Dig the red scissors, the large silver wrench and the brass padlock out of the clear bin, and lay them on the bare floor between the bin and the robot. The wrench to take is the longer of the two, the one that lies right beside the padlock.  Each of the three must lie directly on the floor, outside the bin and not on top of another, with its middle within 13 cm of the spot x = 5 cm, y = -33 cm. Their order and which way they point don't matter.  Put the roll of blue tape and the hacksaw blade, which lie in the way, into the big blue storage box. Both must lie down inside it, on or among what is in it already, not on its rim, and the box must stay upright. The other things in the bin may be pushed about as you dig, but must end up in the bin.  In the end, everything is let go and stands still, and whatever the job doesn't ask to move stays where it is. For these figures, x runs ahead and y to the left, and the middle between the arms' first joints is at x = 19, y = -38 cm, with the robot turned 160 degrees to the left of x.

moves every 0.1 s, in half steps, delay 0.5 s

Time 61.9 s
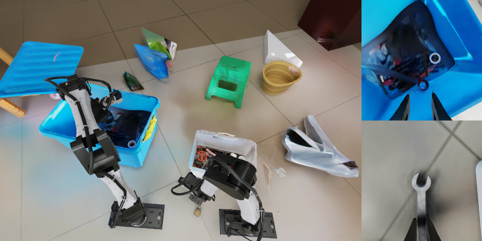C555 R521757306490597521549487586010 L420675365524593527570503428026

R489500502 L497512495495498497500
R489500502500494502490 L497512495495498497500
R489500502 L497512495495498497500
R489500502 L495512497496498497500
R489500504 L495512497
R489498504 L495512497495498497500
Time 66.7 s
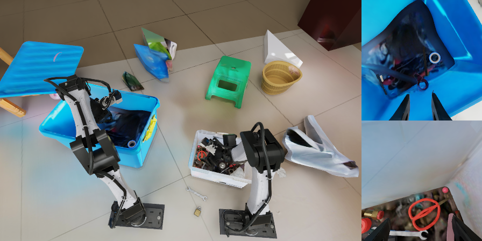C555 R532743355436568535548500588076 L420675365524593526570502428026

R505496505 L494510499
R505496505 L496506499
R505496505
R505496503
R505496503
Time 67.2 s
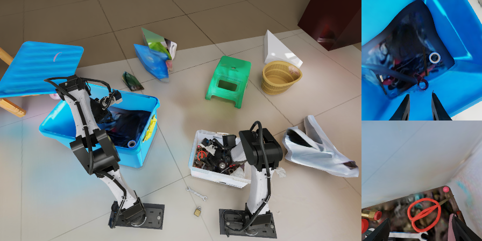C555 R532744355436568535548500588076 L420675365524593526570502428026

R504496503
R502496502
R502496502
hold
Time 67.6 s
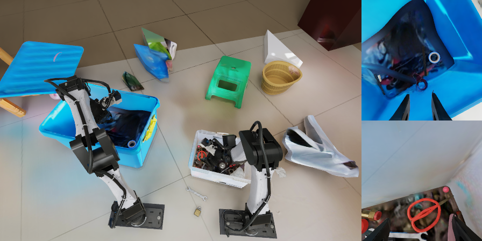C555 R532744356436568535548500588076 L420676365525594525570500429026

hold
hold
hold
hold
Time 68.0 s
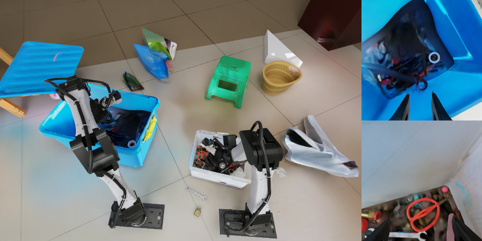C555 R533744356435568535548500588076 L420676365525594525571500429026

R498518502
R493534505
R491544502
R490542498
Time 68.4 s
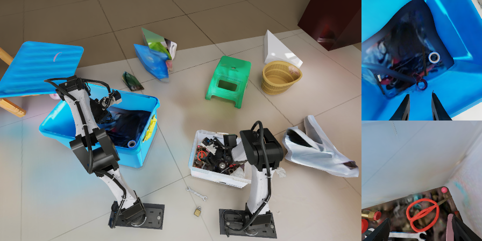C555 R533744356435567535548501588076 L420676365525594525571500429026

R492534498
R494532499
R495528497
R495526495
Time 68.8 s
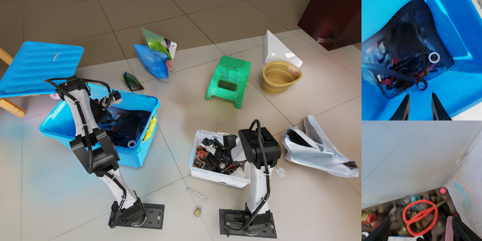C555 R532747357434566536548500588076 L420676365525594525571500429026

R495516495
R495510497
R495504497
R495504495
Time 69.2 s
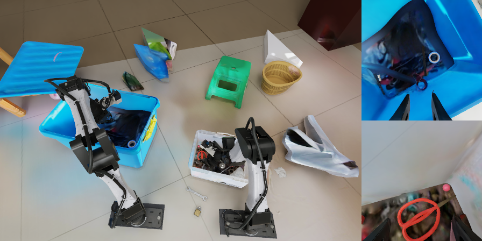C555 R532753358434566536548500588076 L420676365525594525571500429026

R495504495
R495504495
R495504495
R495504495
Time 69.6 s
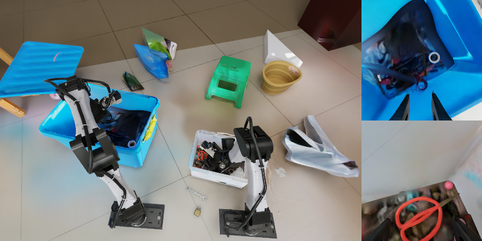C555 R532755358434566536548500588076 L420676365525594525571500429026

R495504495
R495504495
R495504495
R499504496
R501504496
R503504496
R503504496
R503504496
R503504496
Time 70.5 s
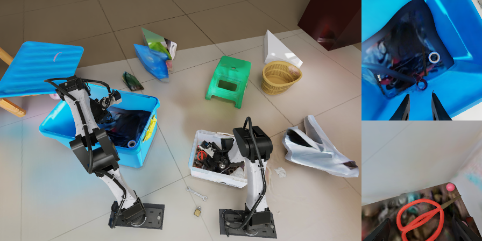C555 R532755358434566536548500588076 L420676365525594525571500429026

R503504496
R503504496
R503504496
R503504496496500497494
R503504496496500497494
R501504496498500498488
R501504496498500500488
R501504494496500499488
R503504495496500497488
R503504496498500500494
R503504496498500500494
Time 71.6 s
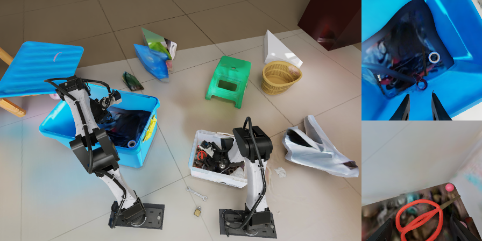C555 R532755358435567536548500588068 L420676365525594525571500429026

R503504495496500499494
R503504496498500500504
R503504496
R503504495
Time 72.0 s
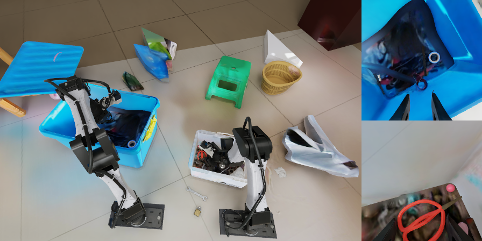C555 R531755358434567536548500588060 L420676365525594525571500429026

R503504495
R503504495
R503504495
R503504496
R503504496
R503504496
R503504496
R503504496
R503504496
R498480500502500500500
R491456502507500504500
R495428493507500504500
R496400489507500504500
R499374494512500502500
R503366495512500502500
R505350497508498500500
R507334506506494499500
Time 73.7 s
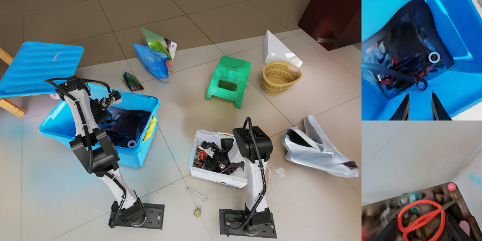C555 R532754356434567535548501588060 L420676365525594525571500429026

R486316518513484498500
R464304536523472498500
R436342491527466499500
R415386438527464499500
